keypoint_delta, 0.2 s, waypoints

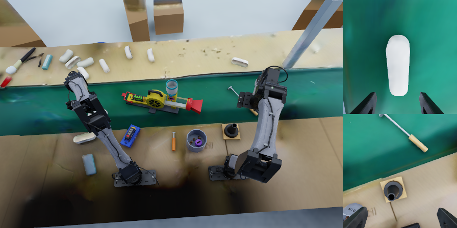R 343 749 450, 11 93 35, 96 -1 -29, 92. L -442 930 549, 1 100 -1, -27 1 96, 56. Camera 982, -2 88 48, 100 2 0

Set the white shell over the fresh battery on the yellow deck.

R501500500493500500503501500 L498499500498499505500500496
